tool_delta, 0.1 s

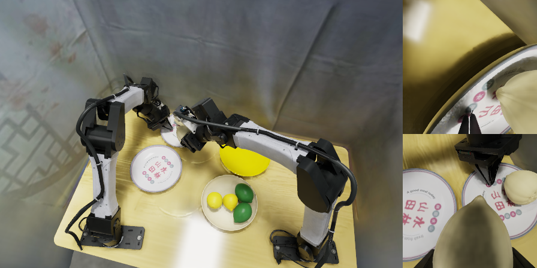R -34 718 454, -52 77 38, 57 -2 82, 66. L -119 836 571, 53 85 -1, 81 -51 28, 0. Camera 855, 1 84 54, 100 -1 0

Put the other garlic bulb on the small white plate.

R506523543491502512493 L499492506504499499500
